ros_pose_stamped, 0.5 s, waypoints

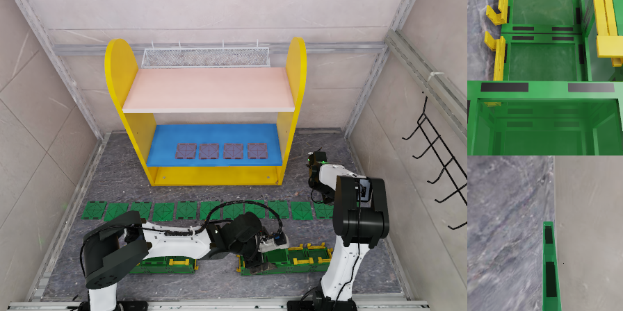R 348 -461 77, 1 -78 -63, -5 -63 78, 6. L 155 -164 79, 3 -74 -67, -100 -4 0, 81. Camera -123 -52 888, 64 0 -77, -1 -100 -1
right_pose: {position: {x: 0.3482, y: -0.4610, z: 0.0770}, orientation: {x: 0.901, y: -0.020, z: 0.016, w: 0.432}}
right_gripper: {position: 0.0057}
left_pose: {position: {x: 0.1553, y: -0.1643, z: 0.0790}, orientation: {x: 0.660, y: -0.633, z: 0.292, w: 0.282}}
left_gripper: {position: 0.0809}

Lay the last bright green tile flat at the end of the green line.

right_pose: {position: {x: 0.3440, y: -0.4611, z: 0.0432}, orientation: {x: 0.891, y: -0.002, z: -0.001, w: 0.454}}
right_gripper: {position: 0.0000}
left_pose: {position: {x: 0.1555, y: -0.1641, z: 0.0791}, orientation: {x: 0.660, y: -0.632, z: 0.293, w: 0.281}}
left_gripper: {position: 0.0684}
